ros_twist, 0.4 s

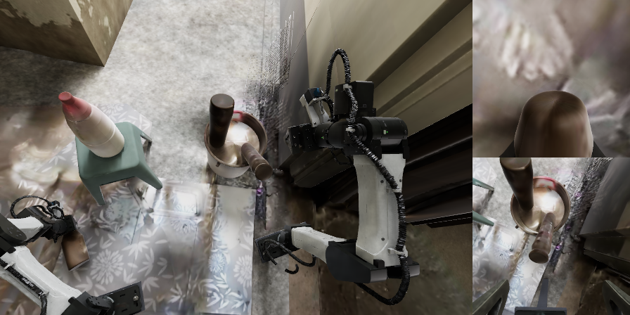R 272 -347 644, 46 -1 -89, 0 -100 1, 94. L 344 524 24, 15 2 -99, 15 -99 1, 43. Camera 82 -6 1149, 31 -25 -91, -31 -94 15

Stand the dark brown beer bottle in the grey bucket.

right_twist: {linear: {x: 0.000, y: 0.000, z: 0.000}, angular: {x: 0.00, y: 0.00, z: 0.00}}
right_gripper: {position: 0.094}
left_twist: {linear: {x: -0.003, y: 0.003, z: 0.087}, angular: {x: 0.04, y: -0.24, z: 0.01}}
left_gripper: {position: 0.000}
